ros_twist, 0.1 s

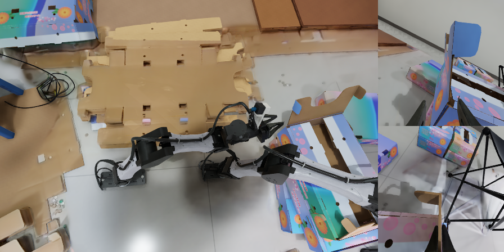R -215 -702 367, -8 -84 -54, -91 -15 38, 3. L 124 -403 294, 24 -96 12, -88 -17 43, 37. Camera -151 -29 1017, 36 -6 -93, -8 -100 3

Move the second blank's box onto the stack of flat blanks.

right_twist: {linear: {x: 0.000, y: 0.000, z: 0.000}, angular: {x: 0.00, y: 0.00, z: 0.00}}
right_gripper: {position: 0.000}
left_twist: {linear: {x: 0.000, y: 0.000, z: 0.000}, angular: {x: 0.00, y: 0.00, z: 0.00}}
left_gripper: {position: 0.036}
